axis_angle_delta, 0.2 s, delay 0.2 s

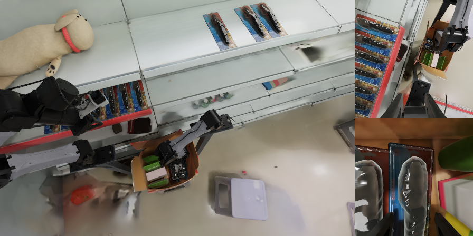R -98 -66 -444, -29 31 -91, 8 95 30, 56. L 55 162 271, 15 -40 -90, -94 -34 0, 30. Camera -233 -52 816, 37 -10 -92, -27 -96 0

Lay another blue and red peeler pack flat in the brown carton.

right position: 0.0 -0.1 4.1; rotation: -0.76 -0.57 -0.31 1.7
left position: 0.0 0.0 0.0; gripper: 3.0
